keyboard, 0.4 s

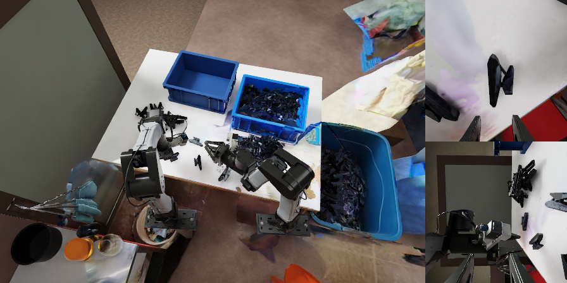R -28 830 416, -81 2 58, 1 100 -3, 39. L -218 905 408, -1 100 -2, 45 -2 -89, 36. Camera 959, -1 89 46, 100 1 0

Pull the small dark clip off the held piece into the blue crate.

R> x1 L> a11 f16 s1
